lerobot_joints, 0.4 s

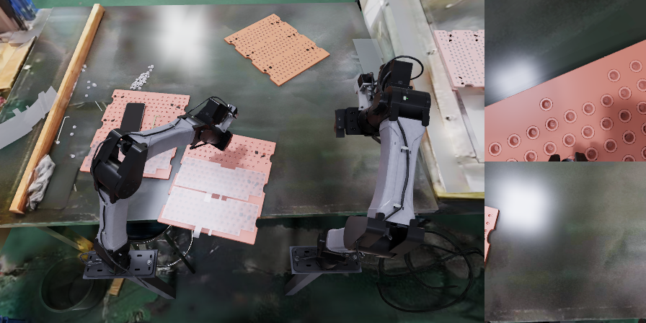R joints -14 76 99 -85 -5 -12, 273 -358 307, 47 -1 -88, -1 -100 0, 92. L joints -38 118 86 -25 0 -1, 409 -4 66, 43 -32 -84, -61 -80 0, 11. Camera -194 -45 932, 51 -2 -86, -2 -100 1
{"right_j1.pos": -13.5, "right_j2.pos": 76.4, "right_j3.pos": 98.8, "right_j4.pos": -84.5, "right_j5.pos": -4.9, "right_j6.pos": -11.6, "right_grip.pos": 100, "left_j1.pos": -37.7, "left_j2.pos": 117.5, "left_j3.pos": 86.3, "left_j4.pos": -25.4, "left_j5.pos": 0.0, "left_j6.pos": -0.9, "left_grip.pos": 12}

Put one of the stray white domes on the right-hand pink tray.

{"right_j1.pos": -13.5, "right_j2.pos": 76.4, "right_j3.pos": 98.8, "right_j4.pos": -84.5, "right_j5.pos": -4.9, "right_j6.pos": -11.6, "right_grip.pos": 100, "left_j1.pos": -38.1, "left_j2.pos": 122.5, "left_j3.pos": 86.5, "left_j4.pos": -21.5, "left_j5.pos": 0.3, "left_j6.pos": -0.5, "left_grip.pos": 9}
